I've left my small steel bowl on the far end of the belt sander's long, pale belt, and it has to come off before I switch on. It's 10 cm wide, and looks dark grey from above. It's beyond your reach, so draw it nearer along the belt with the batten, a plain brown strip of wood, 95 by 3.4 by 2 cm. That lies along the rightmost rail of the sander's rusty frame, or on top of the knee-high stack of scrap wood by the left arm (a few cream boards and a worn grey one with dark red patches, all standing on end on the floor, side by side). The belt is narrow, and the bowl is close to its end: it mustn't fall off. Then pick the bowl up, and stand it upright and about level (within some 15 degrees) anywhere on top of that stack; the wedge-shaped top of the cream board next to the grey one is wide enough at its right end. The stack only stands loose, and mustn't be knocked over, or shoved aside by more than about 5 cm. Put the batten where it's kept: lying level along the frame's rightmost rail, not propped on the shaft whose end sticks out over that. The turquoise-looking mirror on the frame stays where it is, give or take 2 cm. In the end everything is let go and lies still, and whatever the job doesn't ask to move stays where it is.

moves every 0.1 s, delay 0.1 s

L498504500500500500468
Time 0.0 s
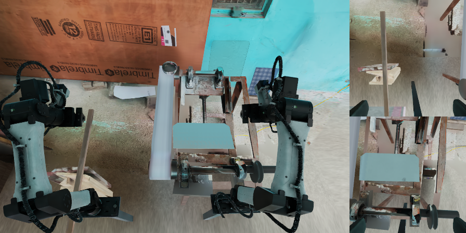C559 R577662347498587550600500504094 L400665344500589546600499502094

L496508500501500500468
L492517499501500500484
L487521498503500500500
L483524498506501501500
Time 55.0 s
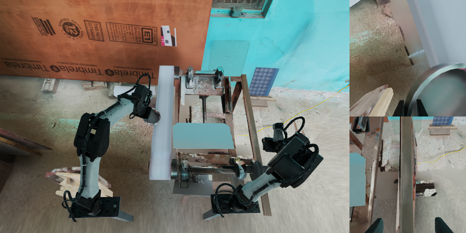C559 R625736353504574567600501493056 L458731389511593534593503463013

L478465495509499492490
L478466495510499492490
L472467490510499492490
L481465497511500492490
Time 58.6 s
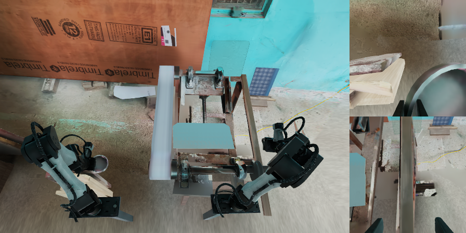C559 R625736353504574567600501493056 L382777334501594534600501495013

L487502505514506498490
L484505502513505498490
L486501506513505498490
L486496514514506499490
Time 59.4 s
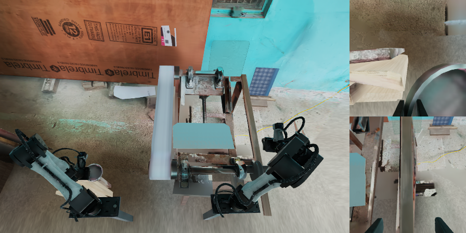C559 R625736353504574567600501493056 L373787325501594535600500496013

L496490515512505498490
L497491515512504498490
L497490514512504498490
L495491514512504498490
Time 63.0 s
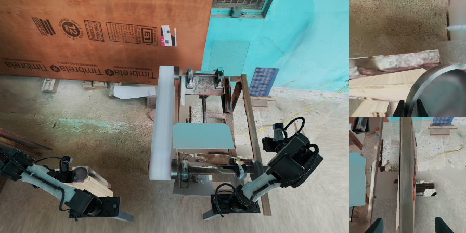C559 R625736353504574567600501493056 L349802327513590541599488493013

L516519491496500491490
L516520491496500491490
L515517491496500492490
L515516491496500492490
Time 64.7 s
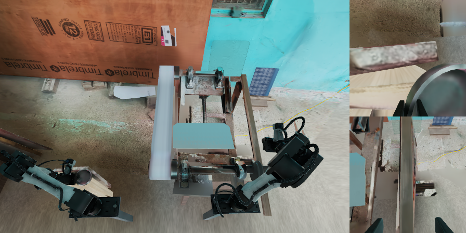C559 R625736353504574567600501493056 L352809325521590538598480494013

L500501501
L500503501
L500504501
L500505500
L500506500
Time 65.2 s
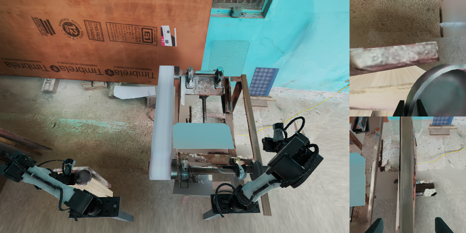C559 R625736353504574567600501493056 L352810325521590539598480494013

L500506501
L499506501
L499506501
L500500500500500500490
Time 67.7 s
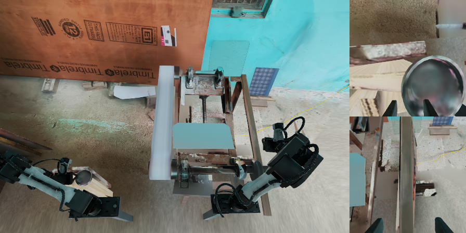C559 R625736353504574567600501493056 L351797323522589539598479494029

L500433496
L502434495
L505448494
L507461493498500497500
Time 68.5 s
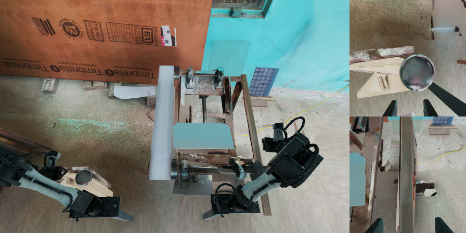C559 R625736353504574567600501493056 L350771323522589539597478494029

L501492498
L501492498
L500493498
L499495499
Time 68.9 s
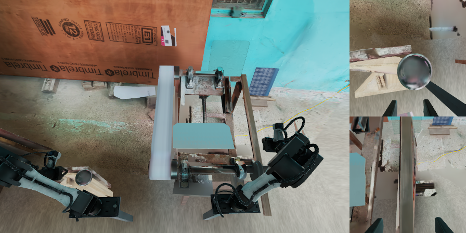C559 R625736353504574567600501493056 L350770322523589539597478494030

L499498499
hold
hold
hold
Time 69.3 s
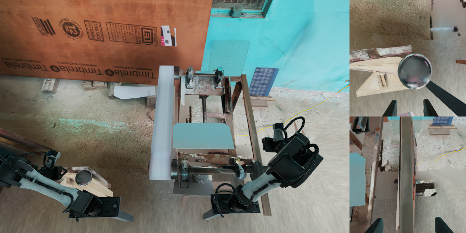C559 R625736353504574567600501493056 L350769322522589539597478494030

hold
hold
hold
hold
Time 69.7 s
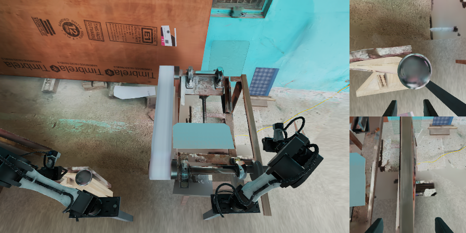C559 R625736353504574567600501493056 L350769322522589539597478494030

hold
hold
hold
hold
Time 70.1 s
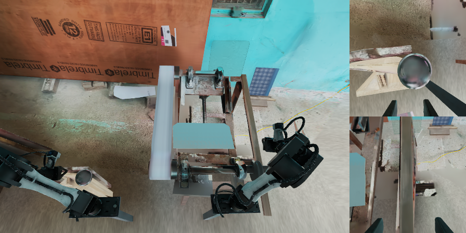C559 R625736353504574567600501493056 L350769322522589539597478494030

hold
hold
hold
hold
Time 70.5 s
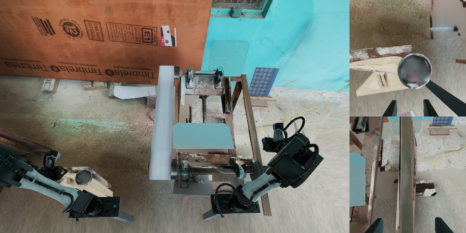C559 R625736353504574567600501493056 L350769322522590539597478494030

done
